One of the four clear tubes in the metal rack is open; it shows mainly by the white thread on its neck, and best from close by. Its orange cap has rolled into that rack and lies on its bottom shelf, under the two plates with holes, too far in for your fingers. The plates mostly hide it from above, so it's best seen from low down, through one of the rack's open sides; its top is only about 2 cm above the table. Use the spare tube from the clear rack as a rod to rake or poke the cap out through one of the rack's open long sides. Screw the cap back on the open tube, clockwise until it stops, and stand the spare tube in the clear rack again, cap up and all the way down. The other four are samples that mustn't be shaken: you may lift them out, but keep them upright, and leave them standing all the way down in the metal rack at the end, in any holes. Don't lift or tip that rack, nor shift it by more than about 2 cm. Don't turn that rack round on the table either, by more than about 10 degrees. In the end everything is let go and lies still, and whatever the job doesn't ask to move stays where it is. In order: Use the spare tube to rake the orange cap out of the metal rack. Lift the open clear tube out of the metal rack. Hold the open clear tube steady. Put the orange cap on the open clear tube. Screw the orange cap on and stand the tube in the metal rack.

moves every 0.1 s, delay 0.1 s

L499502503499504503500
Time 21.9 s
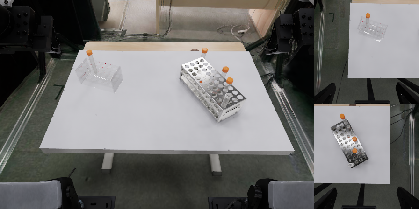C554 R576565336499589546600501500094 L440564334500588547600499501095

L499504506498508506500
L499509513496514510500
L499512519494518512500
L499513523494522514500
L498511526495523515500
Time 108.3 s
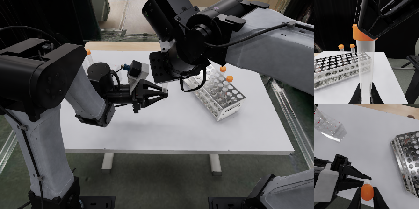C554 R509588341485582555597501524020 L512608340600500504504499400014

R499501499498513500514
R499500499498508500514
R499500499499504501511
R498490502502502503500 L500507501496500501490
R496484504505501505500 L501512501494499502490
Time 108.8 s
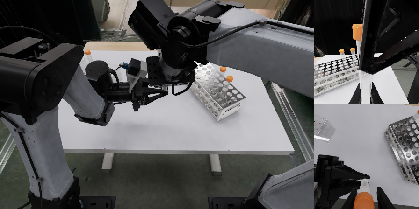C554 R511592340496585552599498510032 L512605340600499503504505400014

R495483504505500505500 L500512502493499502490
R493483504505492505500 L500511501494499501490
R491482504505484505500 L500509502495499501490
R491483504505476504500 L500507502496499501490
R492487503504472503500 L500504501
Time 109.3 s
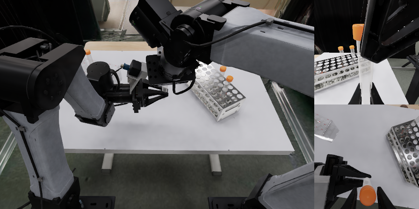C554 R509590340491584553599500517032 L513607340600500503503501400014

R494494502503469502500
R493497500502468502500
R492497499503466502500
R491495498503466503500
R491495497503465503500
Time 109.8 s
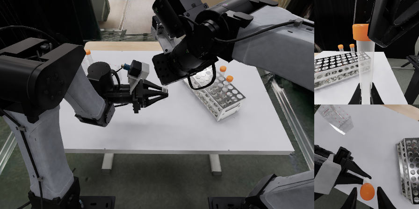C554 R510589341473584547587500550032 L513607340600501504504499400014

R491496496503465503500
R492496495503465503500
R492496494502465503500
R493497494502466503500
R493498494501466503500
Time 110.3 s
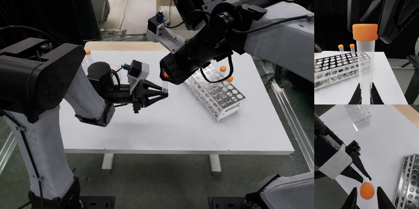C554 R510588340459584537567500574032 L513607340600501504504499400014

R493497495501466503500
R493497494501466503500
R494496493500466503500
R495497492500466504500
R496497492499467504500
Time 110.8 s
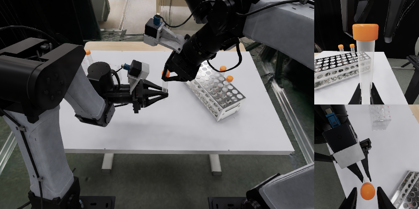C554 R510589341450584521537499593032 L513607340600501504504499400014

R496498491499468504500
R496497493499473504500
R496497496499478505500
R497497496498484505500
R497497496498490505500
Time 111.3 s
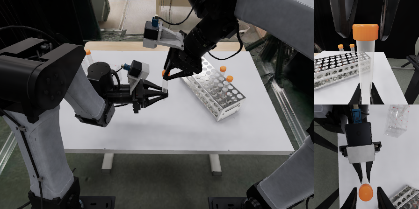C554 R509589342446584505506498600032 L513608340600501504504499400014

R497497495497493505500
R497496495497495505500
R497496497497497505500
R497497498497497505500
R497498498497498504500
